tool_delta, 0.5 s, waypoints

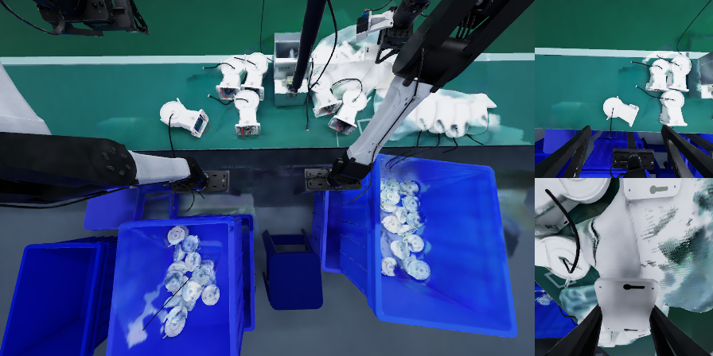R 382 429 504, 7 100 1, 17 -3 99, 59. L -304 253 355, -3 87 48, 100 0 5, 95. Camera 569, 0 99 17, 100 0 0

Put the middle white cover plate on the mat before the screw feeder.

R500501499500501500486
